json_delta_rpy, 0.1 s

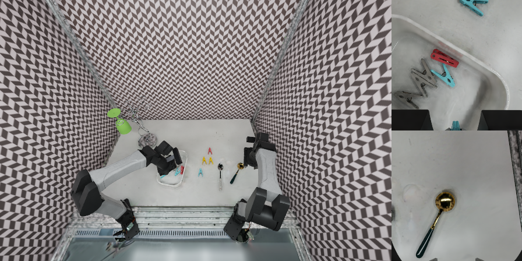R 229 -386 136, 29 -8 -95, -18 -98 3, 48. L 215 104 102, 11 -30 -95, -94 -34 0, 12. Camera -113 -88 881, 64 2 -77, 0 -100 -2

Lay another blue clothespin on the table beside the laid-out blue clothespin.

{"right": {"grip": 0.64}, "left": {"grip": 0.00}}
